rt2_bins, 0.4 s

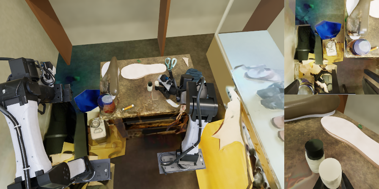R 429 -168 40, 60 72 -36, 79 -61 11, 25. L 270 269 309, 45 -1 -89, 0 -100 1, 92. Camera -83 -43 896, 47 -3 -88, -10 -99 -2

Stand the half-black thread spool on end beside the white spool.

0 128 128 128 128 128 128 73 128 128 128 128 128 128 0
